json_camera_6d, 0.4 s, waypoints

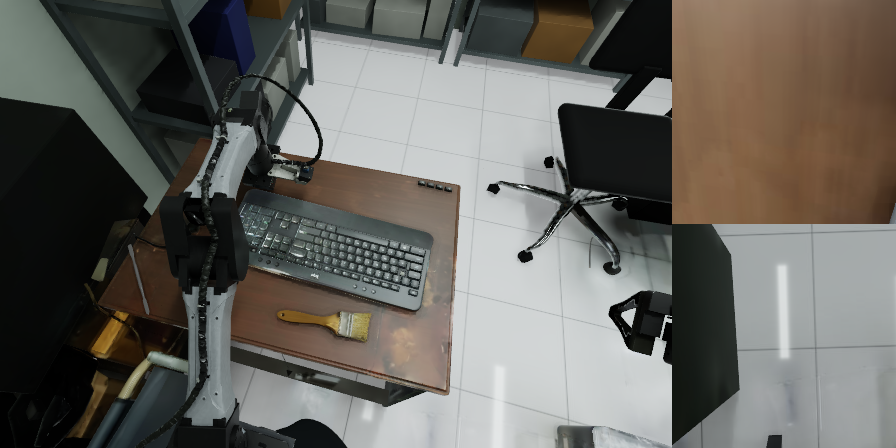R 378 116 398, 13 5 99, 96 23 -14, 93. L -160 -107 838, 4 28 96, -18 95 -27, 0. Camera 705, 0 -50 -87
{"right": {"position": [0.378, 0.116, 0.398], "rotation": [0.238, -0.971, 0.014, 0.963, 0.234, -0.136], "gripper": 0.093}, "left": {"position": [-0.160, -0.107, 0.838], "rotation": [0.982, 0.162, -0.093, -0.182, 0.946, -0.270], "gripper": 0.000}}

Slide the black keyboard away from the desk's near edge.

{"right": {"position": [0.378, 0.116, 0.398], "rotation": [0.238, -0.971, 0.014, 0.963, 0.234, -0.136], "gripper": 0.093}, "left": {"position": [-0.157, -0.090, 0.853], "rotation": [0.981, 0.163, -0.109, -0.190, 0.929, -0.318], "gripper": 0.000}}
